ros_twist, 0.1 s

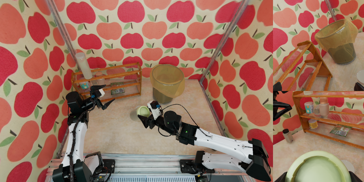R 221 26 282, 64 73 -24, 73 -68 -11, 78. L 310 234 347, 63 -78 -2, -68 -54 -49, 95. Camera -134 72 883, 65 0 -76, 0 -100 0

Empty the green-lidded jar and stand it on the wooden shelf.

right_twist: {linear: {x: -0.004, y: 0.001, z: -0.006}, angular: {x: -0.04, y: 0.01, z: 0.00}}
right_gripper: {position: 0.063}
left_twist: {linear: {x: -0.091, y: -0.098, z: -0.040}, angular: {x: 0.18, y: 0.01, z: -0.40}}
left_gripper: {position: 0.096}
